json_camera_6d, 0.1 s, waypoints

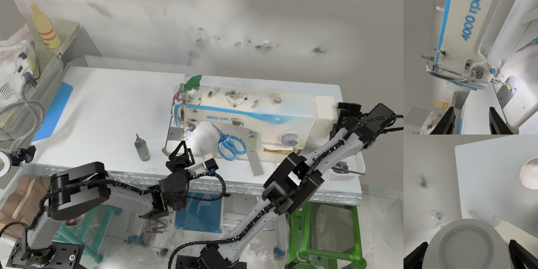R 444 -52 998, 2 -35 94, -8 93 35, 93. L -52 43 968, 10 -82 57, 36 56 74, 42. Camera 931, 0 -56 -83
{"right": {"position": [0.444, -0.052, 0.998], "rotation": [0.996, 0.086, 0.005, -0.083, 0.934, 0.346], "gripper": 0.093}, "left": {"position": [-0.052, 0.043, 0.968], "rotation": [0.927, -0.127, -0.352, 0.360, 0.564, 0.743], "gripper": 0.042}}

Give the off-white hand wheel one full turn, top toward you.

{"right": {"position": [0.450, -0.052, 0.995], "rotation": [0.996, 0.088, -0.022, -0.076, 0.938, 0.337], "gripper": 0.093}, "left": {"position": [-0.052, 0.042, 0.968], "rotation": [0.930, -0.128, -0.344, 0.354, 0.563, 0.747], "gripper": 0.042}}
